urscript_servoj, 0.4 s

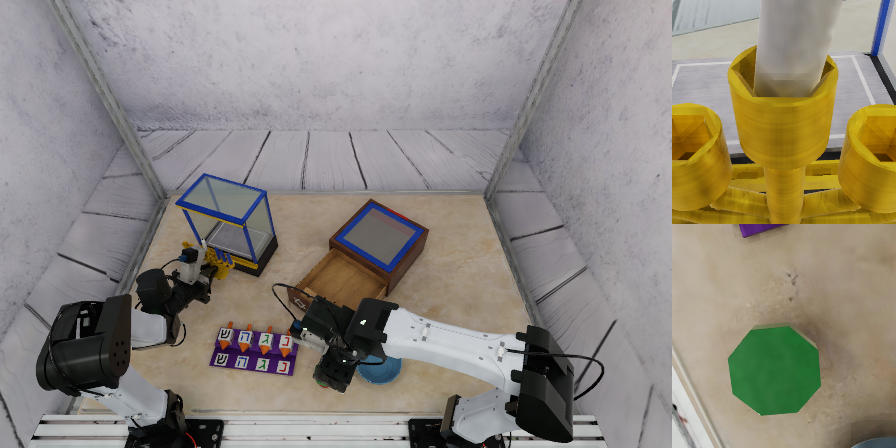R joints 66 81 63 -58 -1 -1, 118 -39 124, 9 24 -97, 92 -39 -1, 77. L joints 13 93 21 52 34 12, 381 288 89, 88 -38 -29, -40 -91 -1, 13. Camera -141 -46 879, 65 0 -76, 0 -100 0
servoj([1.1434, 1.4056, 1.0975, -1.0067, -0.0190, -0.0247]) # right
rq_move(41) # right
servoj([0.2203, 1.6249, 0.3733, 0.9036, 0.5923, 0.2121]) # left
rq_move(220) # left

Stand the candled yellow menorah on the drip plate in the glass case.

servoj([1.1500, 1.4054, 1.1042, -1.0240, -0.0121, -0.0145]) # right
rq_move(40) # right
servoj([0.2184, 1.6192, 0.4006, 0.8905, 0.5572, 0.1881]) # left
rq_move(255) # left
